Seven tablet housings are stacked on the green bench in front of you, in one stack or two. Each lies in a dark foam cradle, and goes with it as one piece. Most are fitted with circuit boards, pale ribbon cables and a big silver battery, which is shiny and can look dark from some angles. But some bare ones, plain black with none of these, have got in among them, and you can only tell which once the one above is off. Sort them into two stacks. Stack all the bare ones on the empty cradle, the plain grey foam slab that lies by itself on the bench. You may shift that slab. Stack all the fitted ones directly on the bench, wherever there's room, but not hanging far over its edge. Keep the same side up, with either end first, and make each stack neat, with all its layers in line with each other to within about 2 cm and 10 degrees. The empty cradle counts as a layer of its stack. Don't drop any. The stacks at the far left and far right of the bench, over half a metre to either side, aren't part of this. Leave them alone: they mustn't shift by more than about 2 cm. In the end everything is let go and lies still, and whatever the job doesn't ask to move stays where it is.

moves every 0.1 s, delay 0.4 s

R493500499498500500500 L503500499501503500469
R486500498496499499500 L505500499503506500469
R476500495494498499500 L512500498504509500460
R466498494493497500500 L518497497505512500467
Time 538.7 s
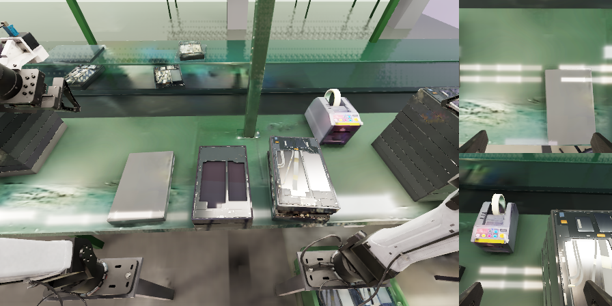C550 R638571347495554584600501505095 L405572339503588547600497500095

R457497491492496500500 L525493496507515500460
R453497490491495500500 L529493496507517500464
R451500488490494500500 L532494496507519499477
R451502488489493500500 L532495497506520499500
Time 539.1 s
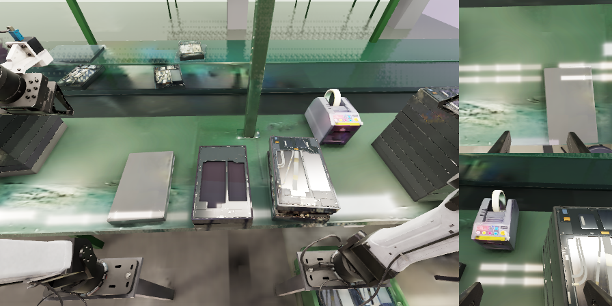C550 R634572346495557582600501506095 L406574338505588547600497495036

R452503487489492500500 L532496498506522498500
R452503487489491500500 L532496497505523498500
R452504486489490500500 L531498497505525498500
R452503486489489500500 L532499496505527498500
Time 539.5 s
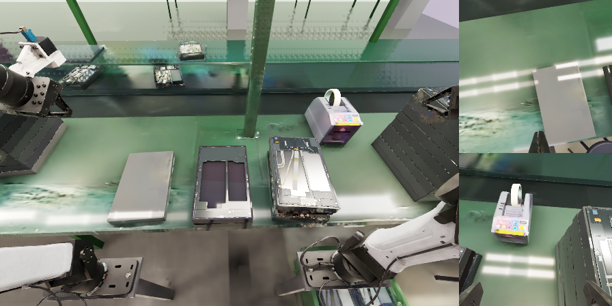C550 R623571345491563578599500511095 L413573337511586549598498481000

R453504485489488499500 L531503496504529498500
R455506485490487498500 L531505496504530498500
R456508485491486497500 L531509496504531498500
R457510485491485497500 L530513496503532497500
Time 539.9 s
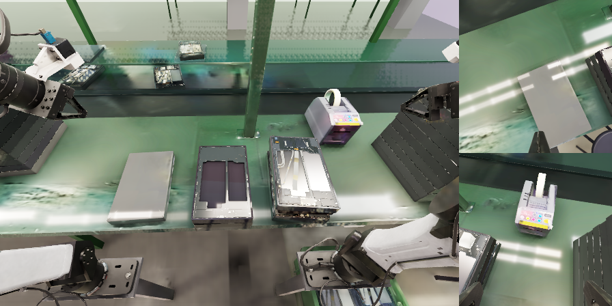C550 R607571343483571569597502523095 L422574336524585547591497458000

R458516485491484497500 L530515497502532497500
R459519486490484497500 L529515498502531497500
R460521486491482496500 L530515497502530497500
R461519487492481495500 L530515496502529497500
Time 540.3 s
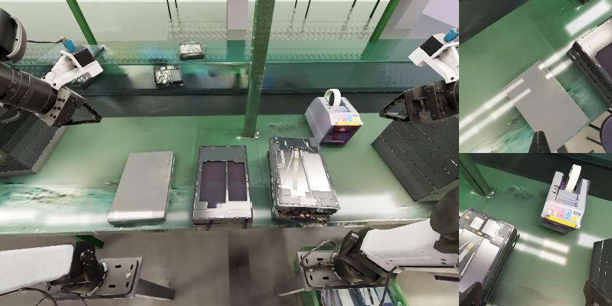C550 R594573341475577559593502537095 L429577334536584540576498435000

R462519487493480494500 L530515496502527497500
R463518487493479494500 L529515496502525497500
R463519487494477494500 L529515495502522496500
R464519487494476493500 L528515495501519496500
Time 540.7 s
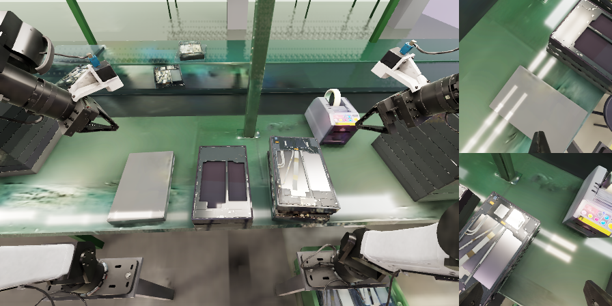C550 R582579339468582548585503552095 L435582334545584530558498419000

R464520487494475493500 L528515495501517496500
R465520489495475493500 L528515496501515496500
R466522490495475493500 L527516496500512496500
R466522491496475494500 L527516495500510496500
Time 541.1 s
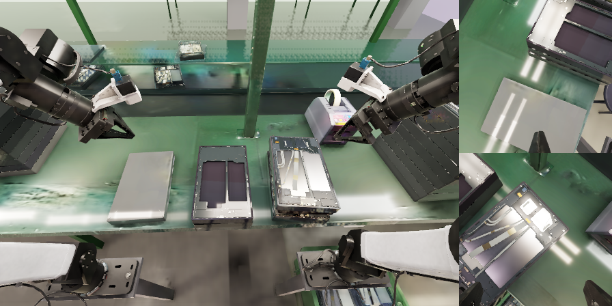C550 R570585337463586534571503571095 L442588332551584519538498408000

R466521492497476494500 L527515496500508495500
R465521492498477494500 L527515496500506495500
R465521492498479495500 L527514497500504494500
R465521493499481495500 L527514497500502494500
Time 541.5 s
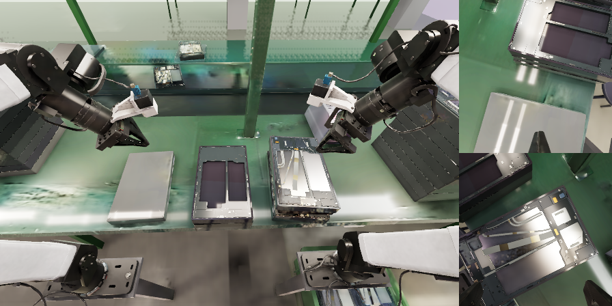C550 R558590335461590519549502587095 L449594331553584512525499403000

R466521494499484496500 L527513497500501493500
R465521494500485496500 L527511497501501492500
R466521494499489497500 L526510498501500491500
R465521494499491498500 L525510498502500490500
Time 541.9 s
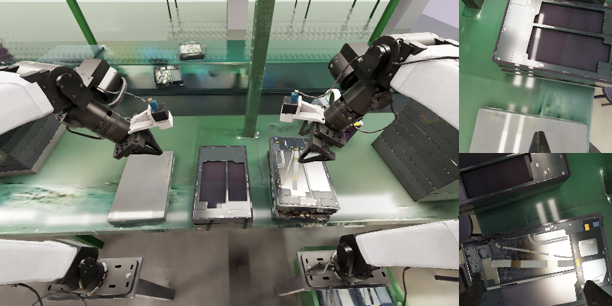C550 R546597333462592508525503597095 L456601329555583509517499402000

R469522495499495498500 L523509499502500490500
R473522496499497499500 L521507499503500490500
R481518498 L518502501503500491500
R486516499500501499500 L515501501503500491500
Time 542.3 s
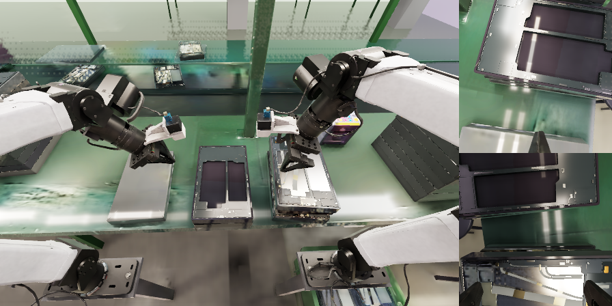C550 R534603331464593501507502600095 L463609328557582507516497401000

R488515499 L513499501502500491500
R489514498499500499500 L511500499502501491500
R492513498 L511498498501501492500
R494511498498501498500 L510498498501501494500
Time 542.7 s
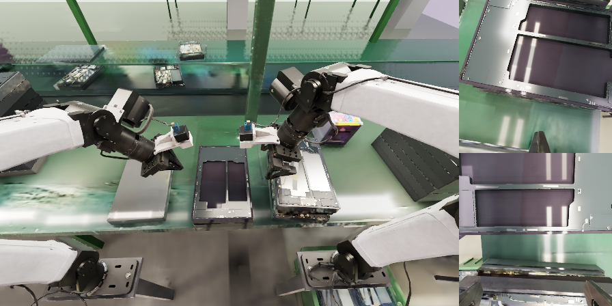C550 R525610331465594499501501600095 L467615328561579509516498401000

R496510496499501496500 L509498498500500496500
R497510496499501495500 L508501497500499498500
R498511496499502494500 L506503496499499499500
R499511496498502494500 L504504497499498500500
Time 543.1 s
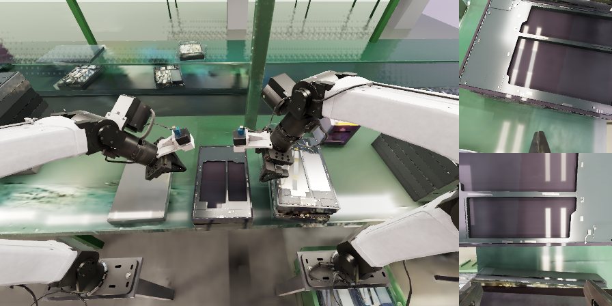C550 R522613331465594499501501600095 L468617328564577510517499402000

R500508496498502495500 L502502499
R501506496498502496500
R502503496498501498500 L502499499
R501503496 L502499498
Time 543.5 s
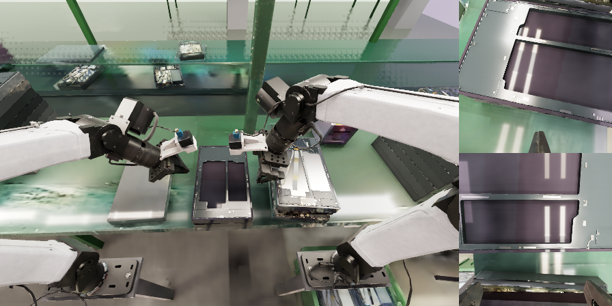C550 R521615331468595500501500600095 L470619328564576510518498402000

R501503496 L502499498
R501503496 L501498498
R501503496 L500498499
R501502496 L500498499
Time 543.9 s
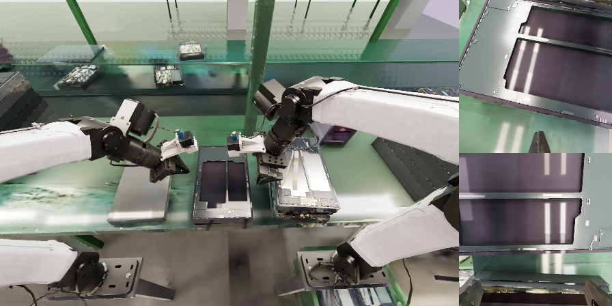C550 R521616331470595500501500600095 L470619328564576511519498402000

R501502496 L500498499
R501501497
R501501498
hold
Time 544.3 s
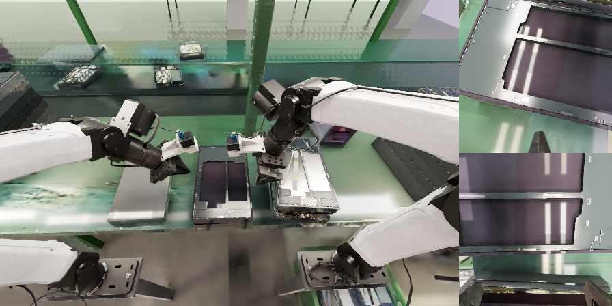C550 R521616331470595500501500600095 L471619328564576511519498402000

hold
hold
hold
hold
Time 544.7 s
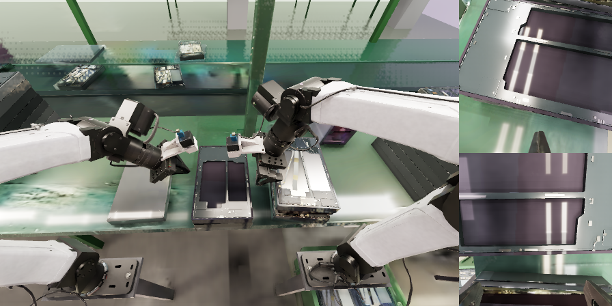C550 R521616330471596500502501600095 L471619328564576511519498402000

R499507498500501499500 L502507497
R498515497 L503514495
R497520498 L503520496499501499500
R497519503502500499500 L503518501
R496514507503500500500 L504515506502500497500
R496508508504500500500 L504512506502500497500
R496506507504500500500 L504511505501500497500
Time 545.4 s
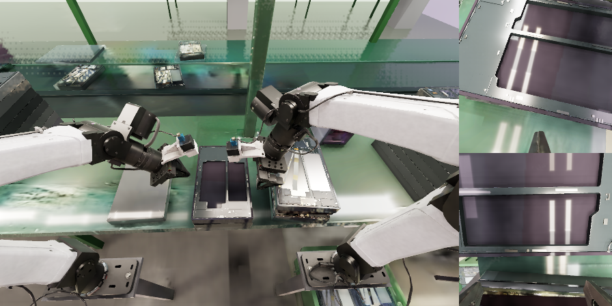C550 R521619328473596497502504600095 L470622326564577510519497402000

R495506506503500500500 L505509506501500497500
R496508505 L505510505
R496508505502501499500 L504511504
R497505505 L503509504
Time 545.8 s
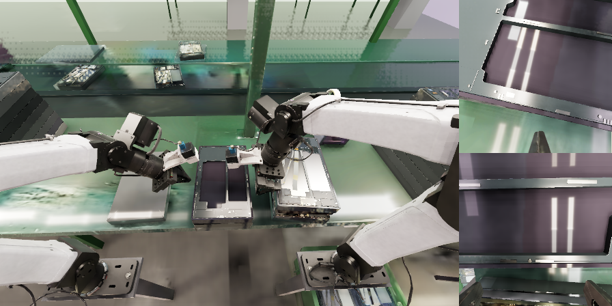C550 R521625328474597497502504600095 L471626325564576510518497402000

R496503505 L505507504500500497500
R495503505 L506507503
R496502504 L505506503
R496501504 L504504503
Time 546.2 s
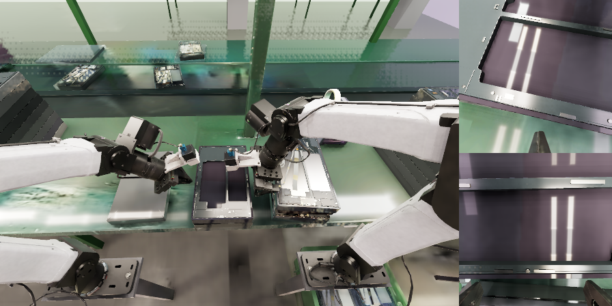C550 R521627328476597496502504600095 L471629325565575511519498402000

R498500504 L504503502
R498500504 L503503501
R498500504 L503503501
R498500504 L503504501
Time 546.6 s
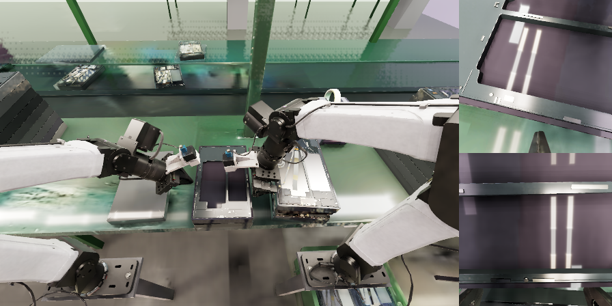C550 R520628328476597497502504600095 L472630326566574511519498402000

R499500503 L502503500
R499500502 L502502500
hold
hold
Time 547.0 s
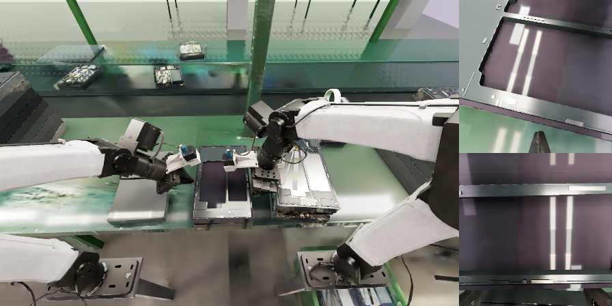C550 R520628328476597498502503600095 L472630326567574511519498402000

hold
hold
R497499500500499502500 L503497500501501498500
R494498500500499504500 L507493500501502495500
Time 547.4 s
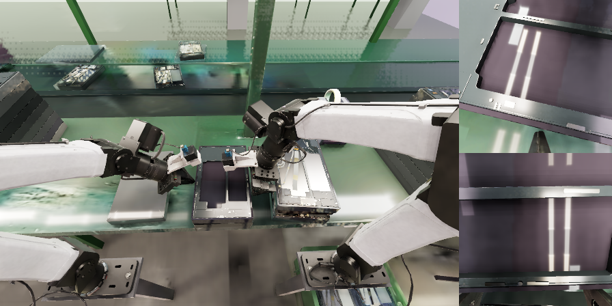C550 R519628329475597499502502600095 L473630326567573511519497402000

R491497500499499505500 L509491501502503494500
R488496499499498506500 L510489501502503493500
R485494500500498508500 L509490501502503494500
R483492501500498509500 L509490500502503494500
R480490502501497510500 L511488501503504493500
R476487503502497513500 L513485501504505492500
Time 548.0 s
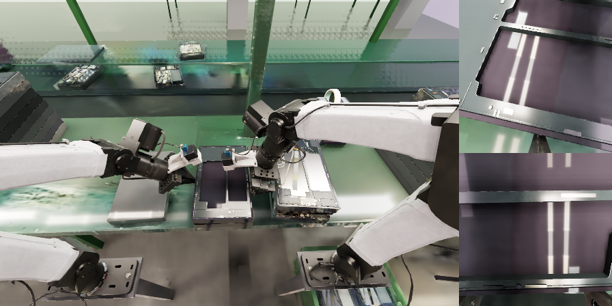C550 R518628329474596499502501600095 L475629326571570510516498401000

R476487504502497513500 L513485501504505492500
R476487503502497512500 L513485501504505492500
R476487504502497512500 L513485501504505492500
R476487503502497512500 L513485501504505492500
R476487503502497512500 L513485501504505492500
R476488504502497512500 L513485501504505492500
R477488504502497512500 L513485501504505492500
R477488504502497512500 L513485501504505492500
R481485503501498511500 L509484500502504494500
R485482502501498509500 L505484499501503496500
R484475502500498510500 L504479498501503497500
R484469501500498511500 L503474498501503498500
R482462501500499513500 L500467498501503499500
R480459502501499515500 L499462500502503500500
R471460506503499517500 L494460501503503500500
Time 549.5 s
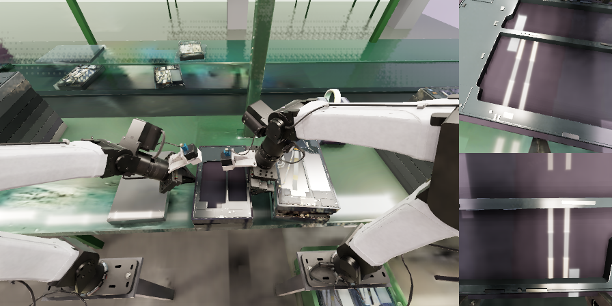C550 R518628329473596499502502600095 L475629326571570510516497401000

R462462509503499518500 L489461501504504500500
R451467511504499519500 L480467500504505500500
R444472512504498520500 L475472497503505499500
R440478511503498519500 L471478495502505500500
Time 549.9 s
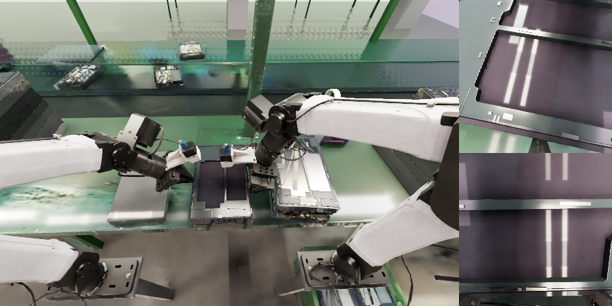C550 R516622328469595496501505600095 L473624325569572506516493402000

R439480511503497519500 L471481493500506499500
R440479511503498518500 L472482494500506499500
R442477511504498518500 L473483494499506499500
R444477511504498517500 L476485493498506498500
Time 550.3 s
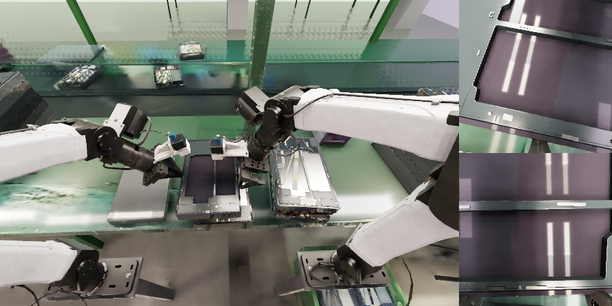C550 R507619329462592497500503600095 L465620326565576507518494402000

R445477511504498516500 L477487491497505498500
R446477511504498515500 L478488490497505497500
R446477511504498514500 L478487489497505497500
R447477511505498513500 L479487489497505496500
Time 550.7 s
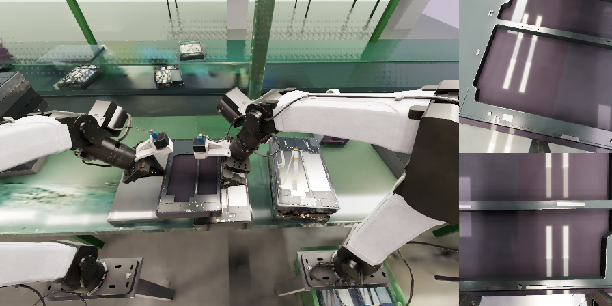C550 R495620330456590497499503600095 L453619326561579506519493402000

R448478511505498511500 L480487488496505496500
R447479510505498511500 L480487487496504495500
R447479510505498510500 L480488487496504494500
R447480509505498511500 L482490486495504493500
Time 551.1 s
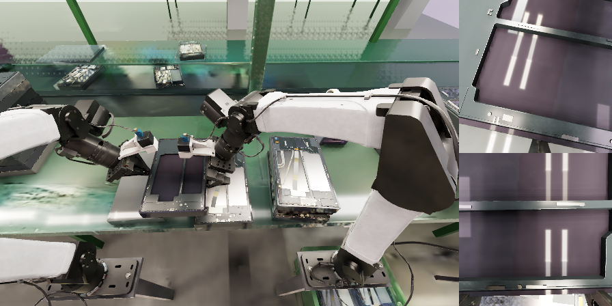C550 R485620331454589496498504600095 L442619326559581506520493402000

R448481509506498511500 L483491485495504493500
R448483508506498511500 L485493484495504492500
R447484508506498511500 L485494483494503492500
R446486509506498511500 L485497484494503492500
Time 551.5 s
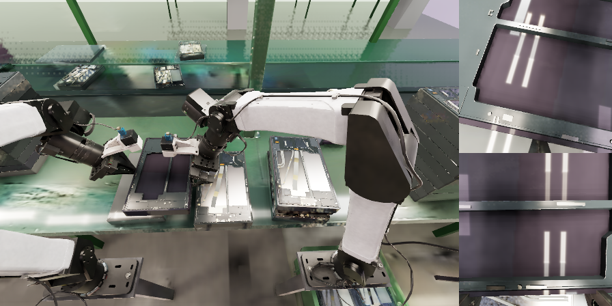C550 R474621332453588495497504600095 L432619327558581507521493403000

R446486509506498512500 L486498485494503492500
R448488509506498512500 L489501485494502492500
R451489509506498513500 L492504484493502492500
R459496509506498512500 L497509482493502492500
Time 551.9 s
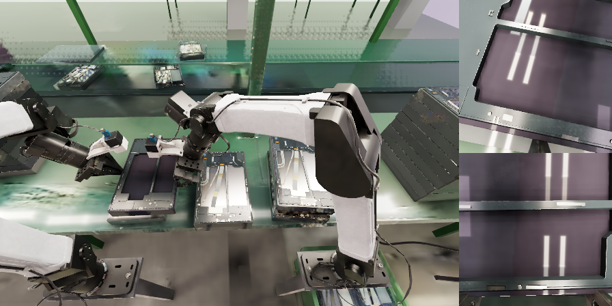C550 R464623333453588495497504600095 L422621328558581507522493403000

R465501509507499511500 L500514482493502493500
R473506510506499509500 L503517483493501494500
R481511509506500507500 L504519482492501496500
R487512509505500505500 L505517482492501496500
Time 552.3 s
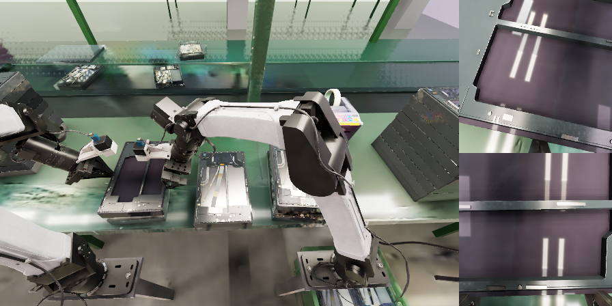C550 R456628334453588495496504600095 L414625328558581508523493403000

R493513509504501503500 L505514481492501497500
R499511509503501500500 L503509482492501498500
R505514509502502497500 L501505483492501499500
R513515510502503494500 L497503484493501502500
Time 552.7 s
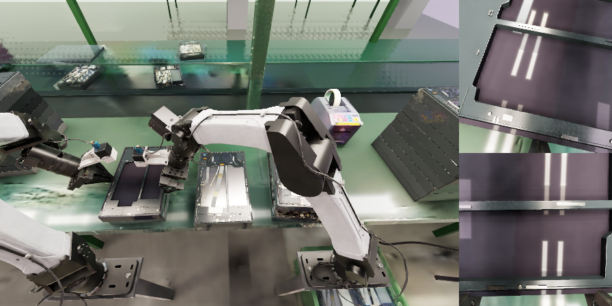C550 R453634334454588495495504600095 L411633328558581508523493403000

R520517511501504491500 L493503486493502504500
R525514512501504489500 L489501488494502507500
R530511513501504487500 L485499490494503510500
R528501509501503488500 L481491495497503512500
